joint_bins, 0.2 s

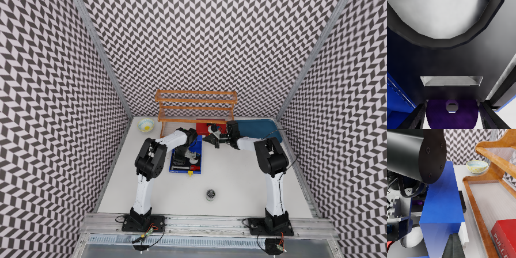R joints 19 125 77 17 -61 -28, 438 4 121, 10 96 -25, 99 -10 -1, 0. L joints -29 121 90 -66 -17 62, 345 169 43, 2 30 -95, -100 4 -1, 65. Camera -139 46 908, 64 3 -77, 3 -100 -1

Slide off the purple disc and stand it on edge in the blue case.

128 128 128 128 128 128 0 127 127 132 122 128 127 176
